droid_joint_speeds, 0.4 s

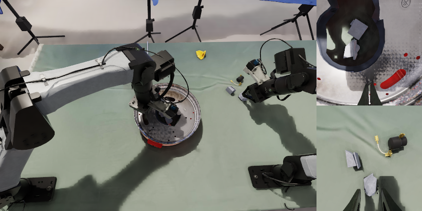R joints 3 83 44 -28 -8 -20, 309 -389 46, 38 15 -91, 40 -91 2, 33. L joints -57 137 124 -75 5 64, 245 19 58, -6 -8 -99, -85 52 1, 4. Camera -9 12 589, 45 -5 -89, -5 -100 3

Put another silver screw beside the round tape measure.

[0.20, -0.42, 0.20, -0.60, 0.04, 0.13, 0.64, 0.01, -0.12, 0.09, -0.09, 0.00, 0.00, 1.00]
